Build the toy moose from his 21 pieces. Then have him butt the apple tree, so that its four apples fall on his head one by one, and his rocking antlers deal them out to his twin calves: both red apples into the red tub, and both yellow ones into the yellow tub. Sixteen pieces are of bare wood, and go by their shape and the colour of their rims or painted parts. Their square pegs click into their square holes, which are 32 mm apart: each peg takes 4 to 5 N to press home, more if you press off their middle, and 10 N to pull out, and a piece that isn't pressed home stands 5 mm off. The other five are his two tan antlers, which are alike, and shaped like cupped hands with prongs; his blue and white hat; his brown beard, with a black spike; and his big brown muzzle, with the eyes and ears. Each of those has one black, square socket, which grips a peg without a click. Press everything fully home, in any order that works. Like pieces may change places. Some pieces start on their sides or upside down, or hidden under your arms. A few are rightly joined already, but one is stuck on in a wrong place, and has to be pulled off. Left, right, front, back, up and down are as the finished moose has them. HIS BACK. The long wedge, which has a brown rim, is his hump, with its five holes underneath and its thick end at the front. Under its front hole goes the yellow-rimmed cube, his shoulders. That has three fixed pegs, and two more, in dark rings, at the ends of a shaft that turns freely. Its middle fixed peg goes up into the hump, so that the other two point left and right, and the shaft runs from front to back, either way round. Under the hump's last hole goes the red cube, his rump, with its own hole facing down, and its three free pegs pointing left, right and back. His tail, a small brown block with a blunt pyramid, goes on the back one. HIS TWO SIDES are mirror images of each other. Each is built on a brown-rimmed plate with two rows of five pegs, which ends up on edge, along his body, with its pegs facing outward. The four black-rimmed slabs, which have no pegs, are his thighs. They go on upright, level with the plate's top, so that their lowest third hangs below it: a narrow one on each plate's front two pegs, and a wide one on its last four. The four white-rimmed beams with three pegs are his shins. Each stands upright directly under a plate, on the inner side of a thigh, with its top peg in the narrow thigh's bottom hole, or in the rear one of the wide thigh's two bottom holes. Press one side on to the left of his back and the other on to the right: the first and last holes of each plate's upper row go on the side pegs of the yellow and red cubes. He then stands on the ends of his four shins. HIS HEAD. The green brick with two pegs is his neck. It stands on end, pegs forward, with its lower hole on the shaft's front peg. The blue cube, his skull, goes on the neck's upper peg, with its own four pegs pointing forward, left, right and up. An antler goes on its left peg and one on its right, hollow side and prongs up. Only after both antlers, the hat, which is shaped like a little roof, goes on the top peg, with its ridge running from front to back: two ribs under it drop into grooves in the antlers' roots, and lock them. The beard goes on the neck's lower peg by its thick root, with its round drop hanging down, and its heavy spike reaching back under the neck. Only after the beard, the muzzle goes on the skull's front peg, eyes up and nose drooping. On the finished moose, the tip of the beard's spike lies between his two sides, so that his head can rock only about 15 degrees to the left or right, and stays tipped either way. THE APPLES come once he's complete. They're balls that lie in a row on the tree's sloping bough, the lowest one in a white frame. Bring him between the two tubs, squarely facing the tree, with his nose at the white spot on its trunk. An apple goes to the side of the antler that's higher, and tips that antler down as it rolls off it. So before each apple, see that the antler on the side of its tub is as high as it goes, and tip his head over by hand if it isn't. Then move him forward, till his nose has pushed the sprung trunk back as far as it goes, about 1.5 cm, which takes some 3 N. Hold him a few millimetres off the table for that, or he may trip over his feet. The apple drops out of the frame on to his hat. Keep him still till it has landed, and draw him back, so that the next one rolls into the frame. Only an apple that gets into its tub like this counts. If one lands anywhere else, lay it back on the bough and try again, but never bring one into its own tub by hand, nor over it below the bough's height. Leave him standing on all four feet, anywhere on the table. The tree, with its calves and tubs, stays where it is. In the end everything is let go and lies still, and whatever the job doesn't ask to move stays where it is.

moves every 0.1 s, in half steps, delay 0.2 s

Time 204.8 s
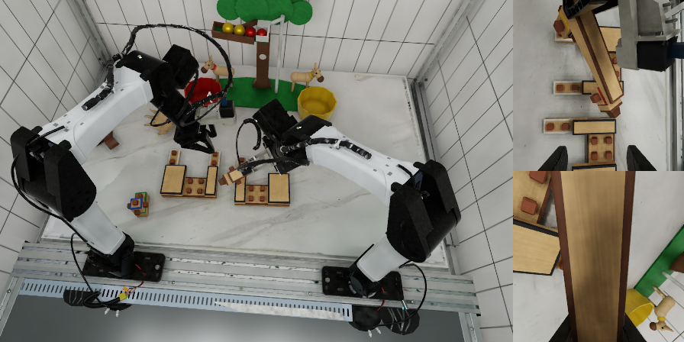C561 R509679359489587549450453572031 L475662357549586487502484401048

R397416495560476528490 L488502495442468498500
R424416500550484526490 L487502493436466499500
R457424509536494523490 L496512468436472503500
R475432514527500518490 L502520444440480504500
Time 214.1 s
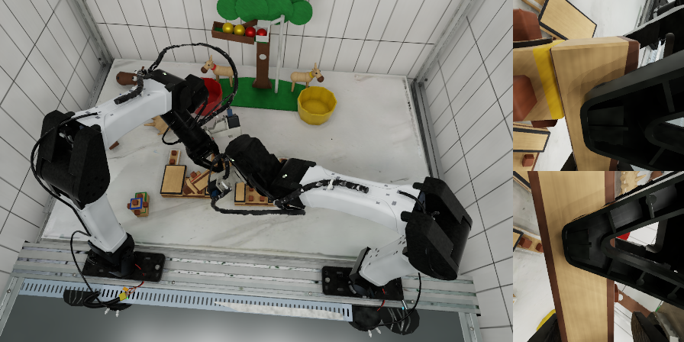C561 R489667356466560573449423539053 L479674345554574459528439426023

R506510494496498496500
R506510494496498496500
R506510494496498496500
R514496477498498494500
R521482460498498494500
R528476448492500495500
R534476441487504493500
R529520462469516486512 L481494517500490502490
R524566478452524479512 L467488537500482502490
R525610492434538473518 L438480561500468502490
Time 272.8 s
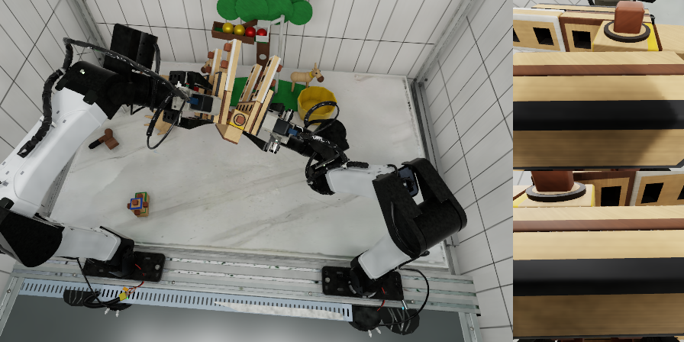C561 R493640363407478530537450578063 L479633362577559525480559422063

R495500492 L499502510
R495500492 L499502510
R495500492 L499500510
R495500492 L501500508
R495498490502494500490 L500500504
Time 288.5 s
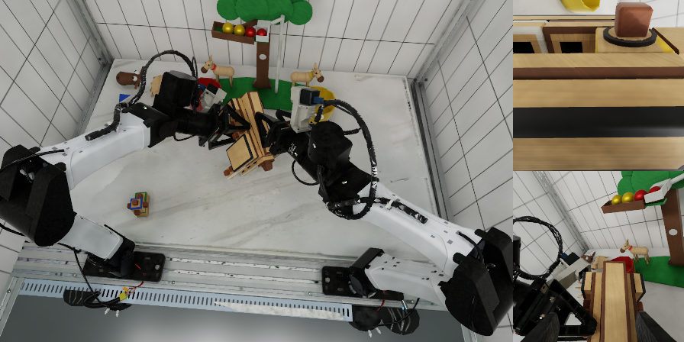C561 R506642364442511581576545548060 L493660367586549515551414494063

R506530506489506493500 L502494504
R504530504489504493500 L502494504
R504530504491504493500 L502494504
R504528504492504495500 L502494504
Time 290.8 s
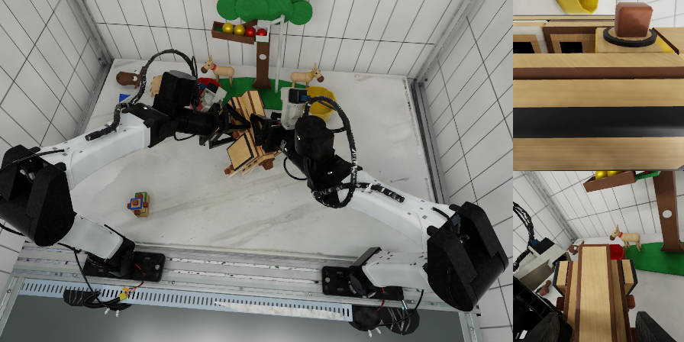C561 R503650371445519581579544543060 L493660367586549516550414493063

R489510521
R489510519
R493510515
R497512508
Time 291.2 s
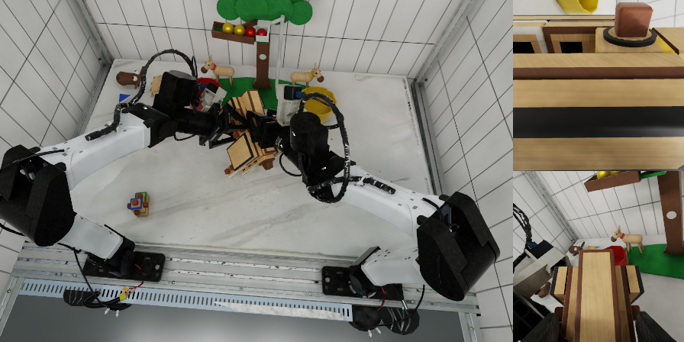C561 R501650374444519581579544544060 L493660367586549516550414493063

R498512504
R498512504
R498504504500500498500
R500498504500500500500
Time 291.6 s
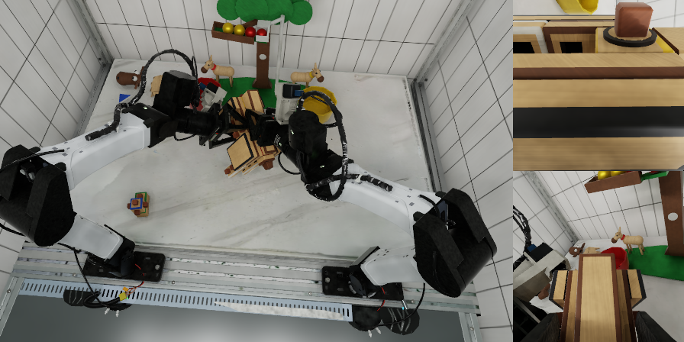C561 R501650374444518581578544544060 L493660367586549516550414493063

R500498504
hold
hold
R500504504
R500504504
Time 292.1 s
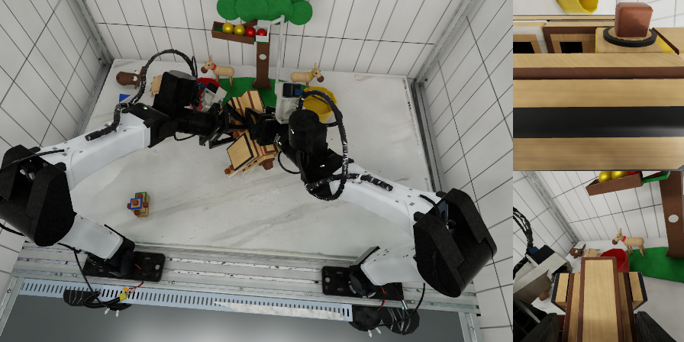C561 R501649374444518581578544544060 L493660367586549516550414493063

R500504502
R500506502
R500506502
R500506502
R500506502
R500506502
R500506502
R500506502
R500508500
R498508500
R498508500
R498508500
R498508500
R498508500
R498510500
R500508500
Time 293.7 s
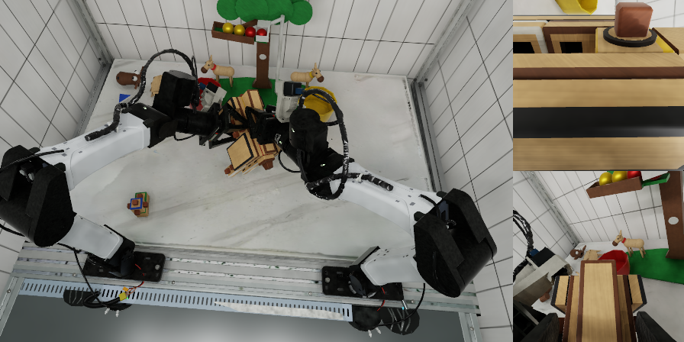C561 R501649375444517581578544544060 L493660367586549516550414493063

R500506500
R500504498
R500504498
R500504498
R500504498
R500506500
R500504500
R500504500
R500504498
R500504500
R500504500500500500460
R502504500500500500460
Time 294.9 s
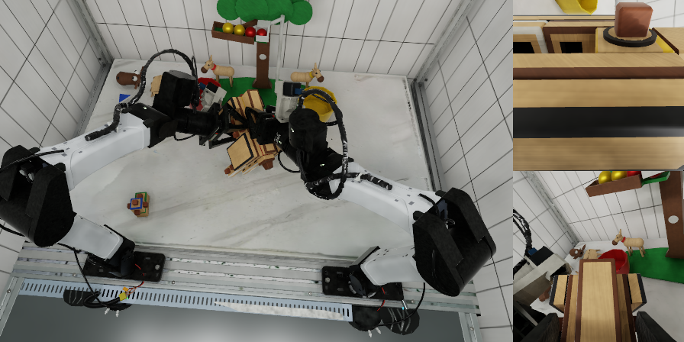C561 R501649375444518581578544544050 L493660367586549516550414493063

R500504500498500500460
R500506498500500500470
R500506498500500500470
R500506498500500500470
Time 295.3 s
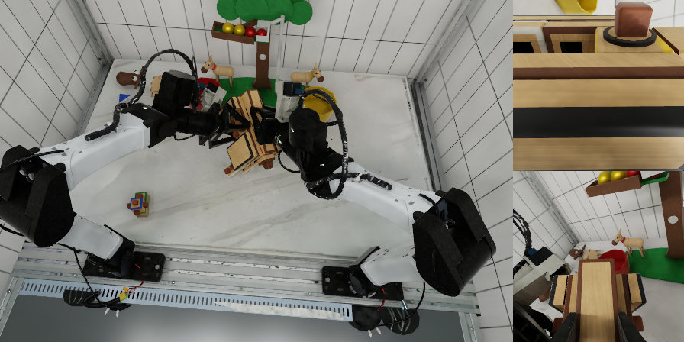C561 R501649375444518581578544544031 L493660367586548516550414493063

R500506500
R500506500
R502506500
R502504500
R500506500
R500506498
R500506498
R502506500
R502504500
R502504500
R500506498
R500504500
R500506500
R502504500 L500500500500500500517
R500504500 L500500500500500500517
R500504498 L500500500500500500516
L500506498
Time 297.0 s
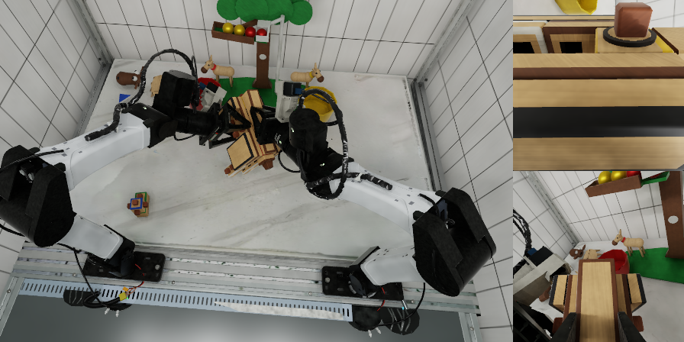C561 R501650375445519581579544543031 L494659368586548517549413492078

R498494496 L500508498
R498494496 L500508498
R498494496 L500508498
R498494496 L500508498
R498494496 L500508498
R498494496 L500508498
R498494496 L500508498
R498494496 L484500495
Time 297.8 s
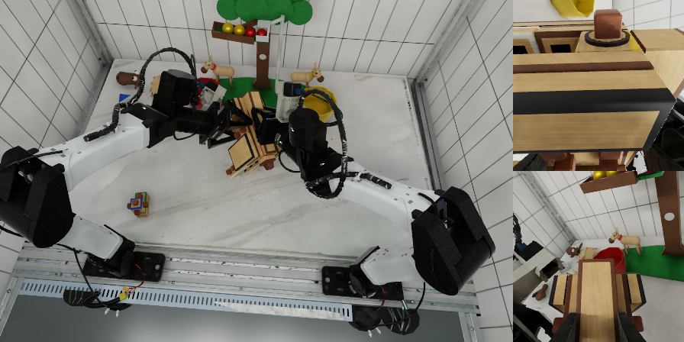C561 R502651375445519581579544543031 L494659368586547517549413491079

R498492498 L467490492
R498492498 L453480487
R500490500 L441470484
R525484510504504498490 L445478482
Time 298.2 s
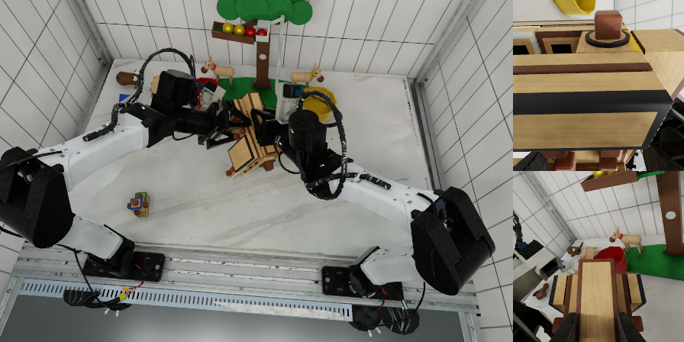C561 R501652375445520581579544543031 L491657367587547517549413491079

R548466521508506495490 L451498484490500507500
R588452528511510489490 L467522484485500509500
R623440531513514483490 L477530488483498509500
R644430522514514479490 L485530489485498509500
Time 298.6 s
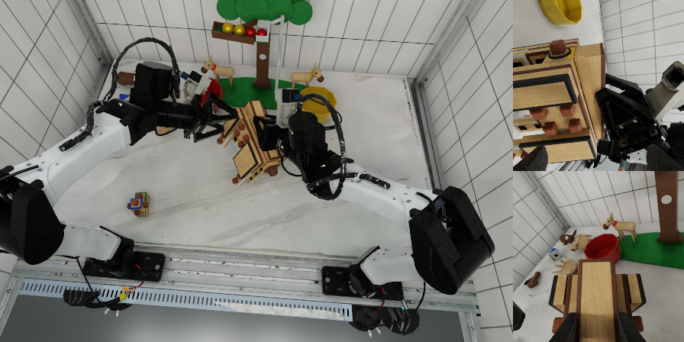C561 R510659376449531581584538538031 L485650366588543518546412486079

R649432507514510477490 L485528491487496509500
R644444497510506473490 L485528493487496509500
R642458492506504471490 L485526493487496509500
R638468498502502470490 L486528495487496509500
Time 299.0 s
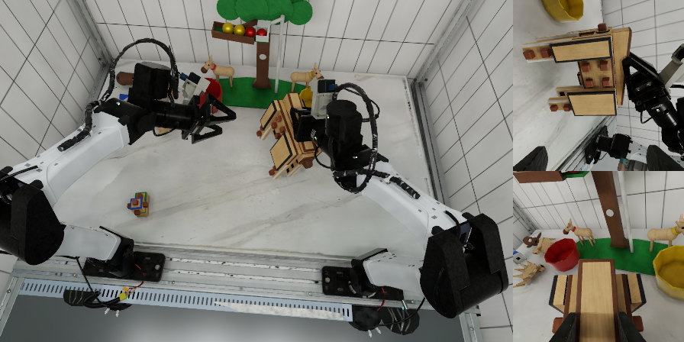C561 R537655379464536586592525528031 L485650365588543517546412486079

R635468506500502470490 L486528495487496509500
R630462521502500474490 L486526495487496509500
R627456535504498476490 L486526495487496509500
R623460539506496477490 L486526497487496509500
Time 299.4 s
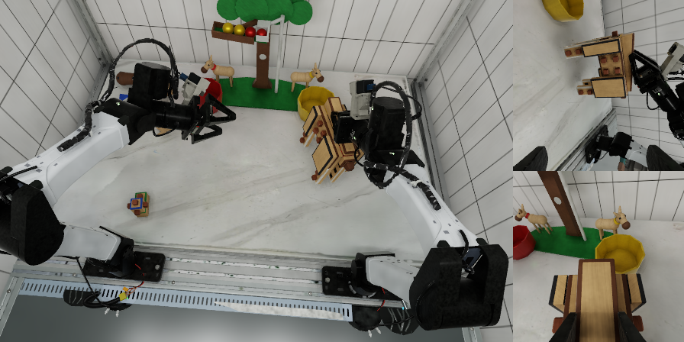C561 R559659379476547585597515519031 L485650365588544517546412486079

R623468537505494480490 L488524497487494509500
R600472525507492483490 L488524497487494509500
R580470520509492487490 L486526497487494509500
R543476513511490491490 L486526499487494509500
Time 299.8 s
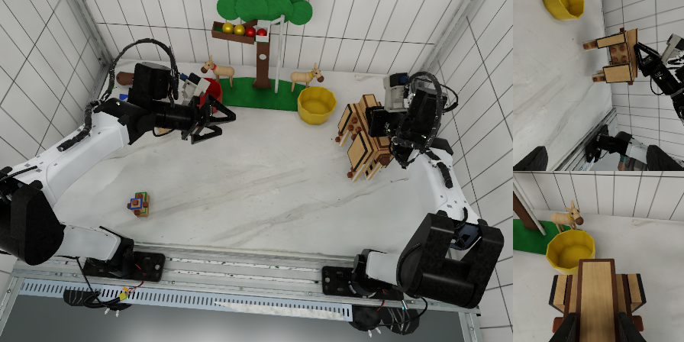C561 R584662384486554583599506513031 L485650365588544517546412486079

R517480513514488493490 L486524499487494509500
R503484514514488495490 L488524497487494509500
R499492512516490497490 L488526497487494509500
R499490512514492497490 L486526497487494509500
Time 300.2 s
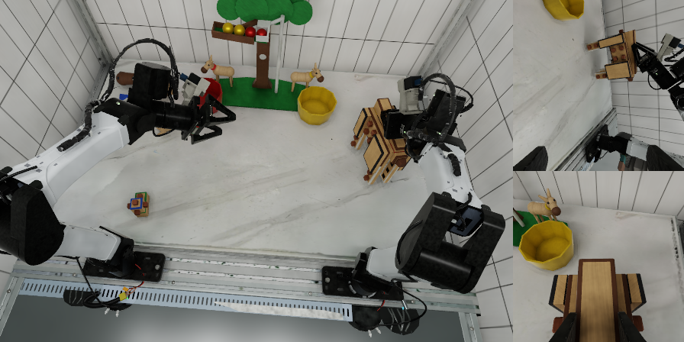C561 R588665384485555582599504516031 L485650365588544517546412486079

R501482512514494499490 L486526499487494509500
R503472512512494499490 L488526497487494509500
R501472510512496499490 L486526497487494509500
R501472510512496499490 L486526499487494509500
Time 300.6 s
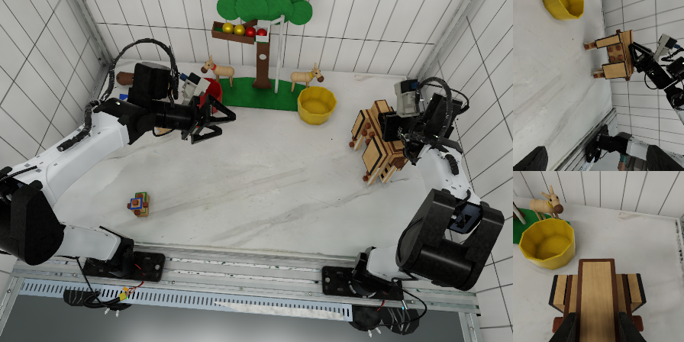C561 R588667385484554582599503517031 L485650365588544517546412486079

R501472510512496499490 L486526497487494509500
R503472510512496499490 L488526497487494509500
R503472508510496499490 L488526497487494509500
R501472508510496499490 L486526497486494507500
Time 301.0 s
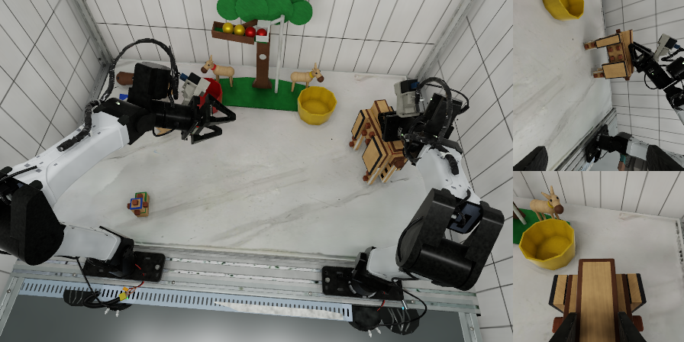C561 R588667385484554583598503517031 L485650365588544517546412486079

R501472510510496499490 L486526499487494509500
R501472508510496499490 L488526497487494509500
R503472508510496499490 L488526497487494509500
R503472508510496499490 L486526499487494509500
R501472508510496499490 L486526499487494509500
R501472508510496499490 L486526497487494509500
R501472510510496499490 L488526497487494509500
R501472508510496499490 L486526497487494509500
R503472508510496499490 L486526499487494509500
R503472508510496499490 L486526497487494509500
R501472510510496499490 L488526497487494509500
R503472508510496499490 L488526497487494509500
R503472508510496499490 L488526497487494509500
R503472508510496499490 L486526497487494509500
R501472508510496499490 L486526499487494509500
R501472508510496499490 L488524499488494507500
R503472510510496499490 L488522501490494507500
R503472510510496499490 L488522501490494507500
R503472510510498499490 L488522501490494507500
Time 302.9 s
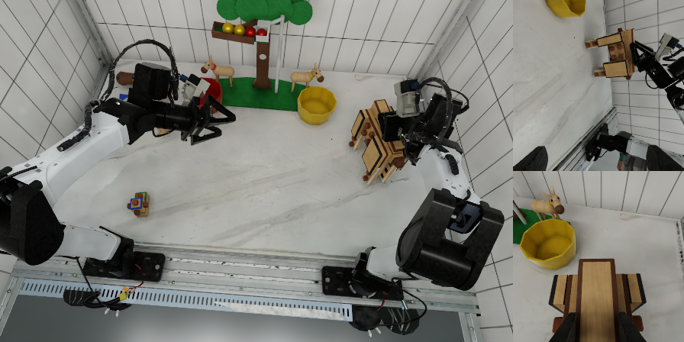C561 R588667385483554583598503518031 L484651365588545516547412488079

R503472510510498499490 L488522501490494507500
R503472510510498499490 L488522501490494507500
R503472510510498499490 L488522501490494507500
R503472510510498499490 L490520501490496507500
R503472510510498499490 L492518501492496507500
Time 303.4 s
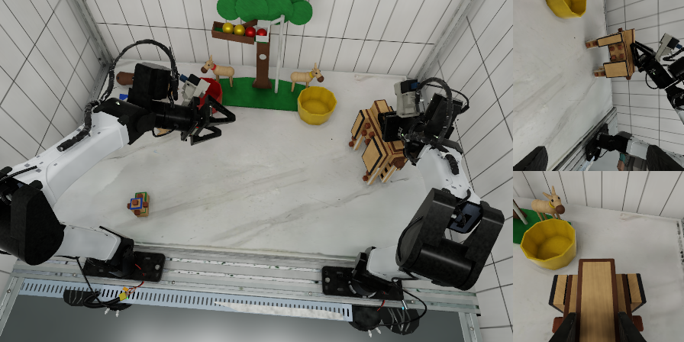C561 R588667385483554583598504518031 L484651365588545516547413489079

R503472508510498499490 L496514500494498504500
R503476508508498499490 L496512502
R502478506506500498490 L498510502
R502480506506500498490 L498510504
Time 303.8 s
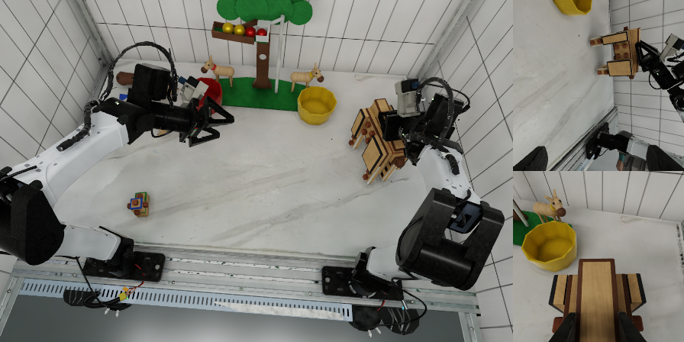C561 R588666385482552583598504519031 L483652364587547516548413491079

R502480506 L498510502
R502480506 L498508502
R502480506 L498510502
R502482506 L498510504
R502482506 L498508504
R500482504 L498508504
R500484504 L498508504
R500484504 L498508504
R500484504 L500508504
R500484504 L500508502
R500484504 L500508502
R502484504 L500508502
R502486502 L500508502
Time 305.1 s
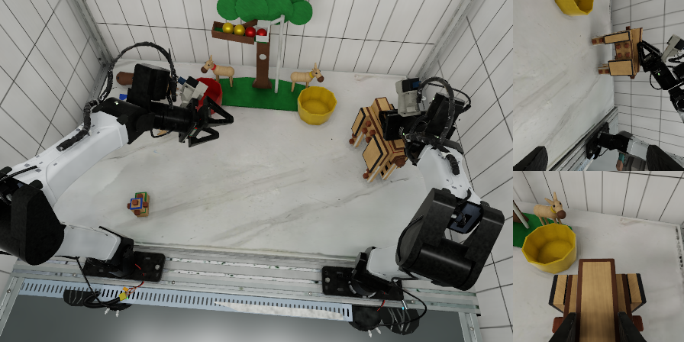C561 R588665385482552584598503519031 L483652364587547516549413492079

R502490500 L500508502
R500496500 L500506502
R500496500 L500506502
R500496500 L500504502
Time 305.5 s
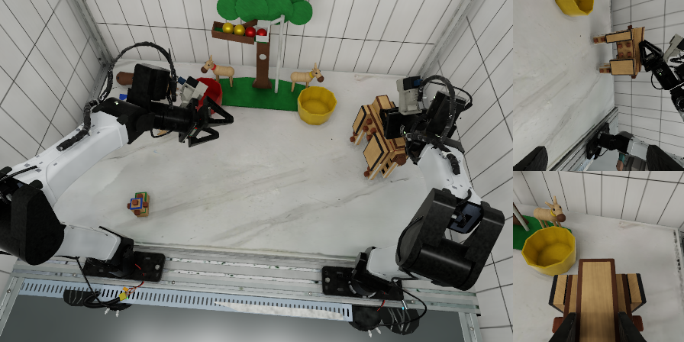C561 R588664386483551584598502519031 L483653364587547516549413492079

R500496498
R500496500
R500496500
R500496498
R500496500
R500496498
R500496498
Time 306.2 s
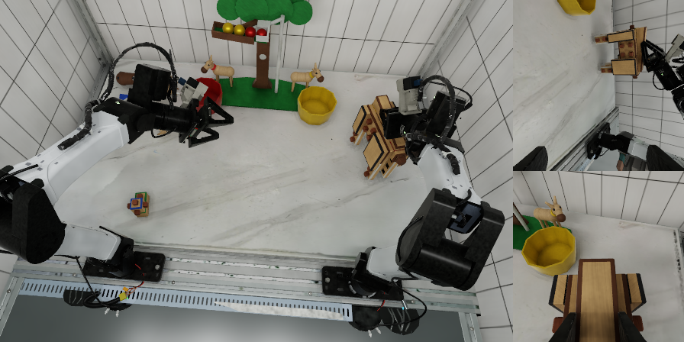C561 R588664386483551584598502519031 L483653365586548516549413492079

R502496498
R500502500
R500508500
R500514500
R500522498
R498530496
R498540494
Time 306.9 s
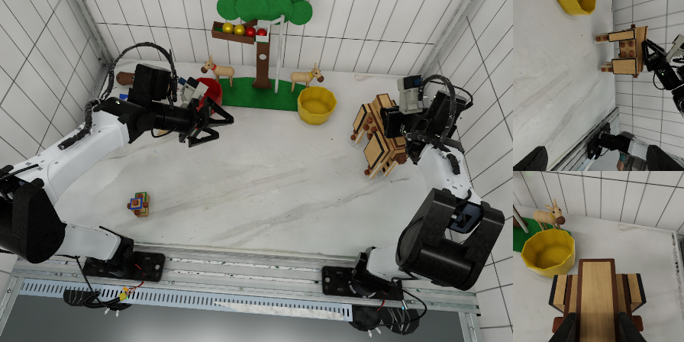C561 R589663387483549586598501519031 L483653365586548516549413492079

R497552488490500503490
R497558486486500505490
R495564482482500505490
R493568480480502507490
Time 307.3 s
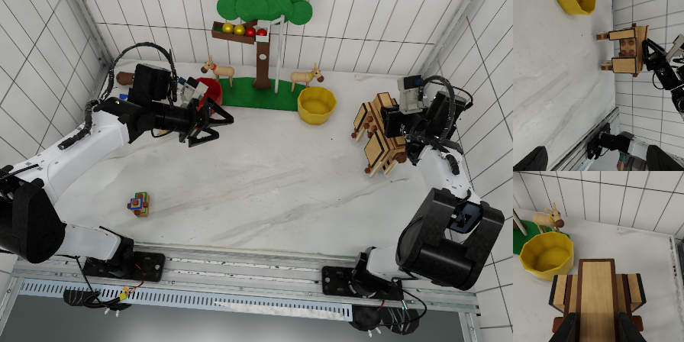C561 R589664387483548586598500519031 L483653365586548516549413492079

R492564478482500507490
R494566478480502507490
R494566478480502507490
R492566477478502508490
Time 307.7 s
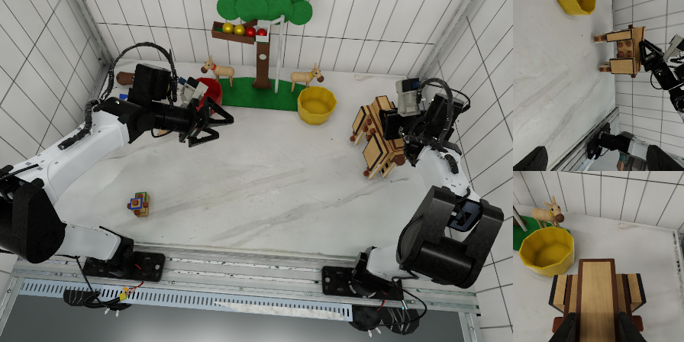C561 R588666386483550585598502519031 L483653365586548516549413492079

R492566475478502508490
R492568475478502508490
R494572472477502508490
R494572470475502508490
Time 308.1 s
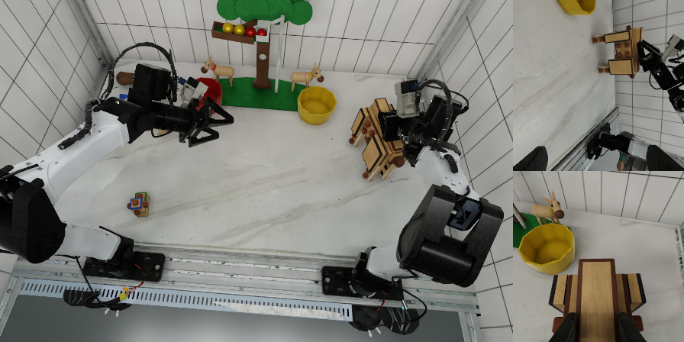C561 R588667386483551584598502519031 L483653365586548516549413492079

R492572473477502508490
R492572473477502508490
R492572473477502508490
R492572473477502508490
R492572473475502508490
R492572473477502508490
R494572470477502508490
R494572472477502508490
R492572473475502508490
R492572473477502508490
R492572473475502508490
R494572472475502508490
R492572473477502508490
R500500500500500500490
hold
hold
hold
hold
R500500500
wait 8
R500502498500500500540 L490510525500490506500
R500502498500500500540 L480520552501482512500
R500504498498500500538 L459536591500468524500
R497530486488502503508 L442548615500460532500
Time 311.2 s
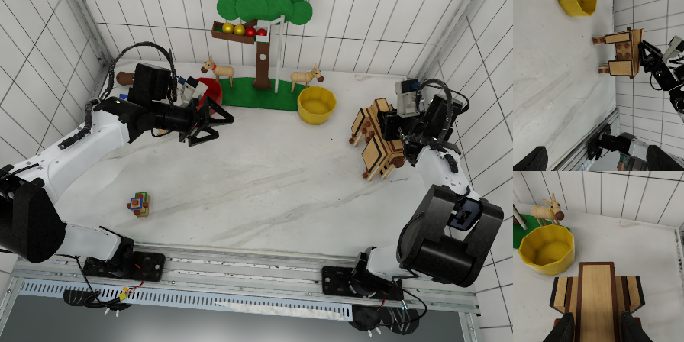C561 R589663388483547587598500519068 L482654367585549518551414493079

R495552480480502505500 L423560626499454540500
R494560476478502508500 L409568627499452544500
R499550462478502508500 L394572620497450546500
R502542446478502508500 L384572615496450548500
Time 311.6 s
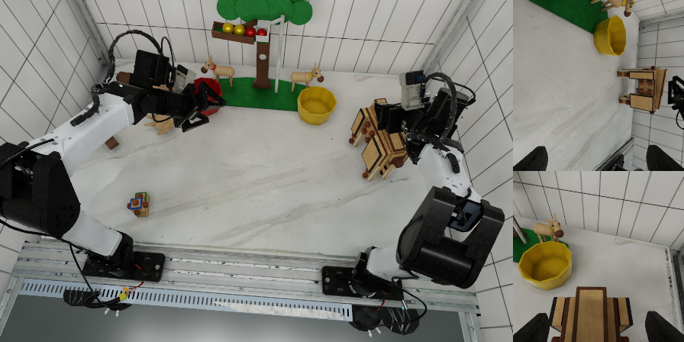C561 R589660389483543589598497520075 L472662387570562535565424507079

R503534430478502508500 L373572604494452549500
R502536420477502508500 L367572598494454551500
R496552424471502510500 L358574585492454551500
R491570432467500512500 L353574575490456553500
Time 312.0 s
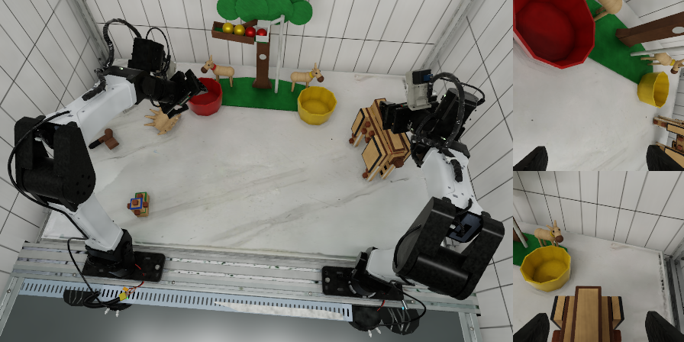C561 R591651384485538591598493519075 L451673408540578549577443528079

R488588447465500515500 L346574561488456553500
R489592459465500515500 L342570554486456553500
R490592467467500514500 L336570540482456555500
R490592469467502514500 L332568532480458556500
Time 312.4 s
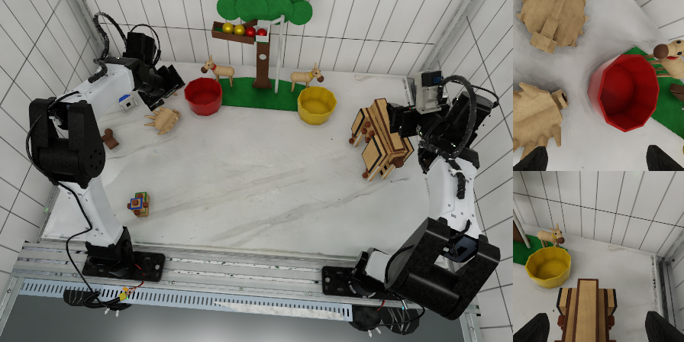C561 R591649380484538591598493520075 L428684421509586551579463548079

R492588469469502514500 L339564518480462554500
R492588471469502512500 L348560505480464550500
R492588471469502512500 L379546493481472542500
R492588471469504512500 L407534489482478533500
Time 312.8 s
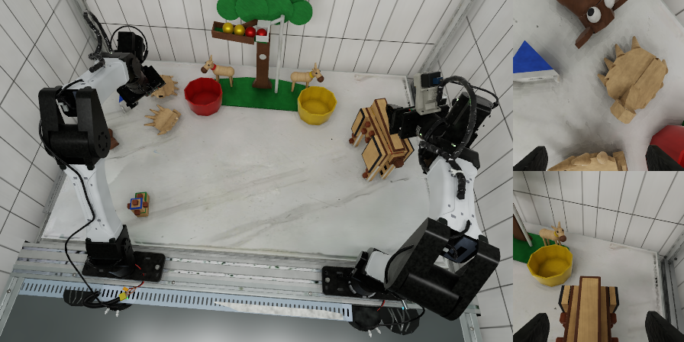C561 R591650380484539591598494520075 L407692426482588544575483564079

R492588471469504514500 L445520488488486523500
R492588471469504514500 L471512488491492517500
R492588471469504514500 L485510485493496511500
R492588471469504514500 L491512487493498509500
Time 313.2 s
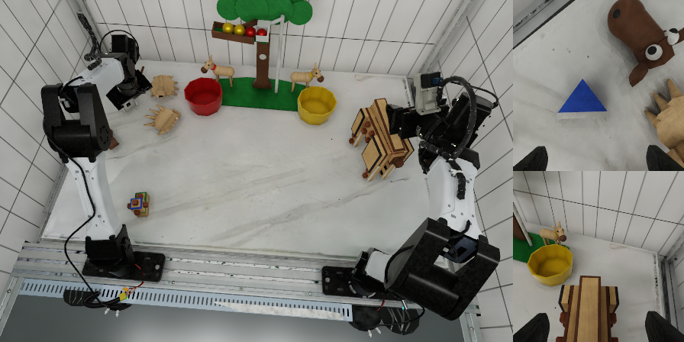C561 R591650380484539591598494520075 L396695426469587538571494570079

R492588471469504514500 L493512486492498507500
R494580472471504512500 L493512486492498507500
R496562478477504510500 L495512486492498505500
R499538486484502505500 L495512486492498505500
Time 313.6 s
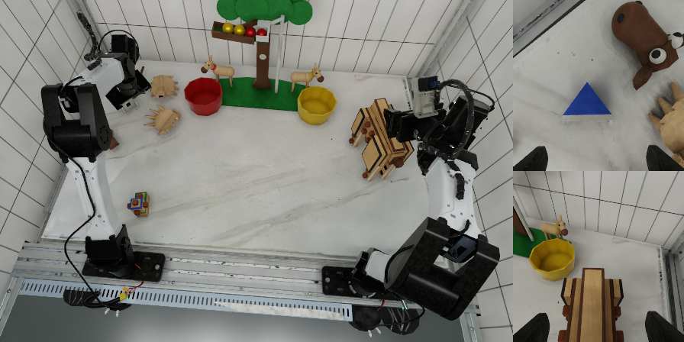C561 R590656377483545588598499520075 L396695426468587538571495570079

R501530490488502503500 L495512488492498505500
R501528492488502503500 L495512488492498505500
R501526492488502503500 L495512488494498504500
R501526492490502503500 L495514488494498504500
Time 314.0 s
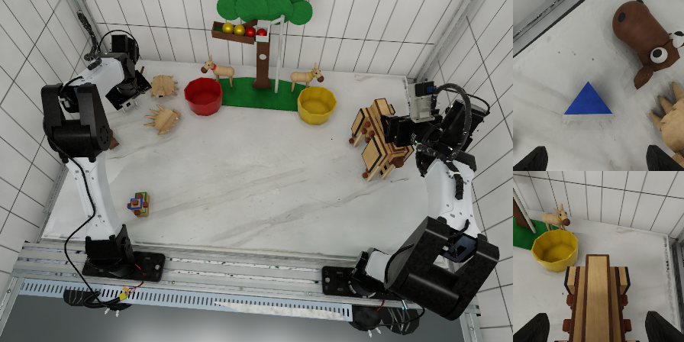C561 R590657377482546587598500520075 L396695426468587538571496570079

R503524492490502503500 L495514488494498504500
R502524494490502503500 L495514488492498505500
R502524494490502503500 L495514488494498504500
R502524494490502503500 L495514488494498504500
R502524494490502503500 L495514488494498504500
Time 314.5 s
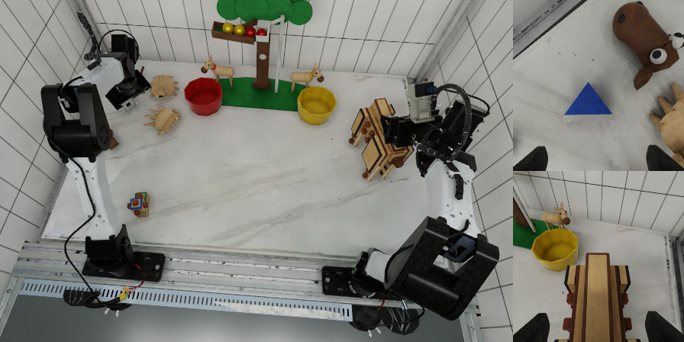C561 R590657377482547587598500520075 L395695426467587538571496570079

R502524494490502503500 L497514488494498504500
R502522494492502503500 L497514490494498502500
R502518496494502502500 L497514490494498502500
R502512496 L497514490494498502500
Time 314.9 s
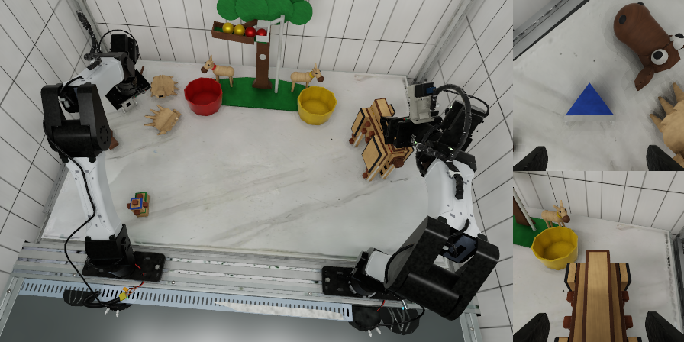C561 R590659376482548586598501519075 L395695426467587538571496571079

R502508498 L497514490494498502500
R502508498 L497514490494498502500
R500508498 L497514490494498502500
R500508498 L497514490494498502500
R500506500 L499512490
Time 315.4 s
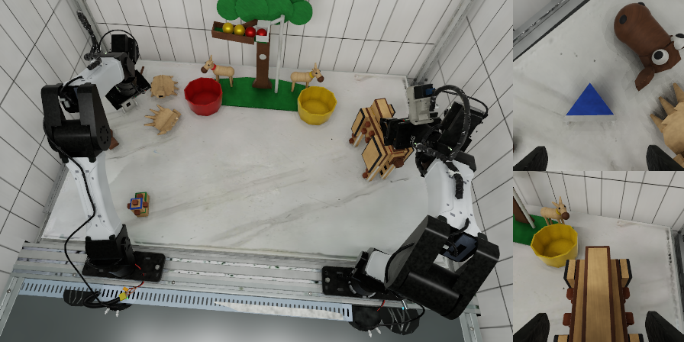C561 R590659376483549585598502519075 L395695426467587537571497571079

R500506500 L500506494
R500504500 L502504494
R500504500 L502504496
R500504500 L502504496
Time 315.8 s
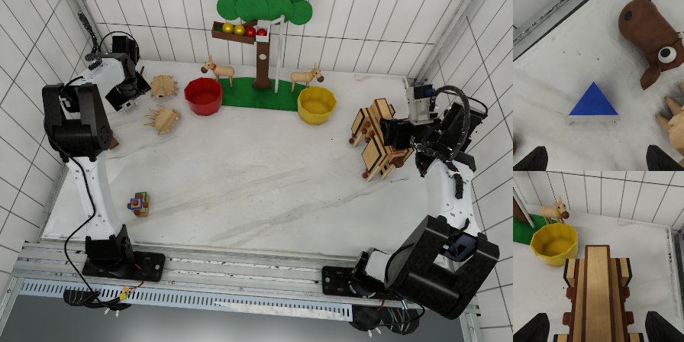C561 R590660376483550585598502519075 L394696425466587536570499571079

R500504500 L502504496
R500504500 L502504496
R500504500 L502504496
R500504500 L502504496
L502504496
L502504496
L502504496
L502504496
L502504496
L502504496
L494520504
L487534513500500500500
L484544521502502500500
L482542527506502498500
L484522525508502497500
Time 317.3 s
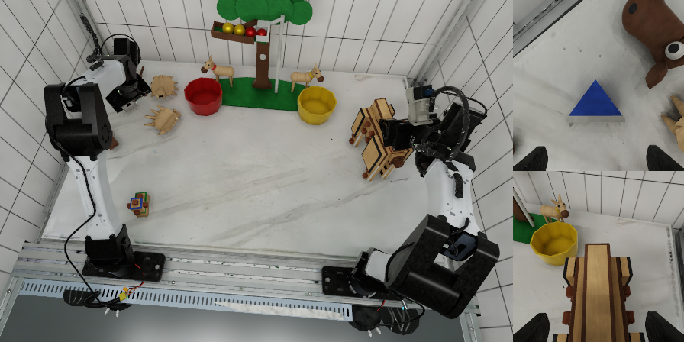C561 R590660376483550585598502519075 L394702425465588534570500571079

L486514525508502497500
L490512525508502497500
L492512523506504498500
L492512523506504498500
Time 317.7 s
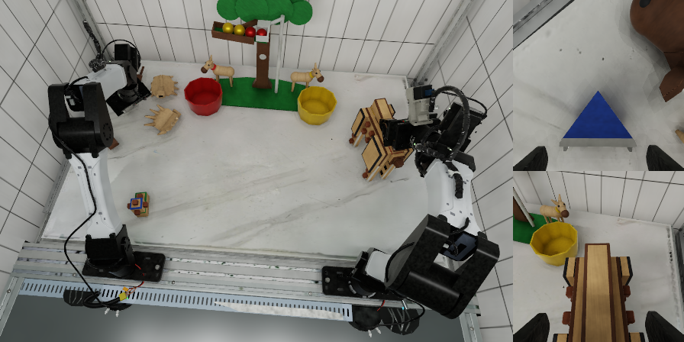C561 R590660376483550585598502519075 L392705427465587534570500572079

L490508523506504498500
L490506525508502497500
L492502525508502497500
L496496522508502497500
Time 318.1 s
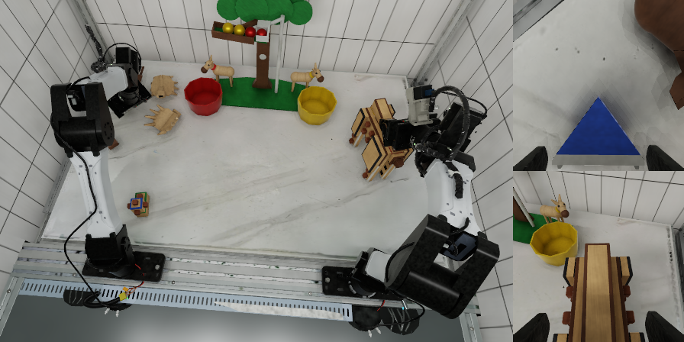C561 R590660376483550585598502519075 L391708427465587533570501572079

L496490522508504497500
L498486522510504497500
L498486522508504497500
L493488517506502498500
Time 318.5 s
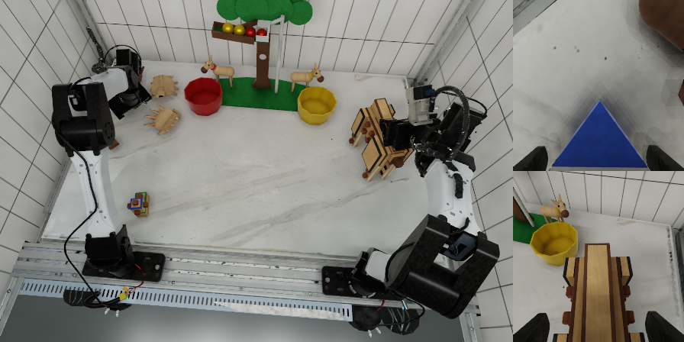C561 R590660376483550585598502519075 L391710427465587533570501571079

L491490511504500500500
L491490511
L493490511
L493490511
L493490511
L493490511
L493490511
L493490511
L495490510
